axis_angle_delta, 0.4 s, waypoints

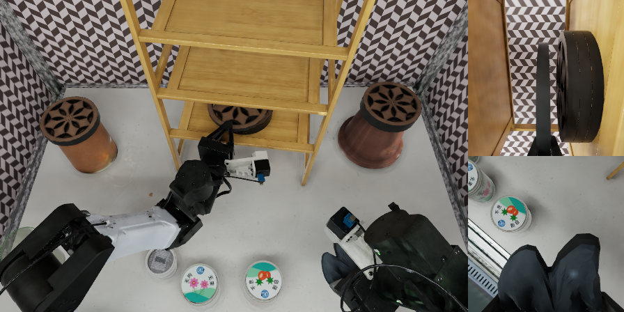R 120 -189 263, 31 28 -91, 67 -75 0, 73. L 433 15 218, 95 -30 2, 2 -1 -100, 9. Camera 2 -8 830, 51 1 -86, 1 -100 -1

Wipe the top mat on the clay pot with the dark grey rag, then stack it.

right position: 0.0 0.0 0.0; rotation: -0.27 0.91 0.32 0.5; gripper: 3.2
left position: 0.2 -0.6 -1.2; rotation: 0.36 0.66 -0.66 1.8; gripper: 0.0
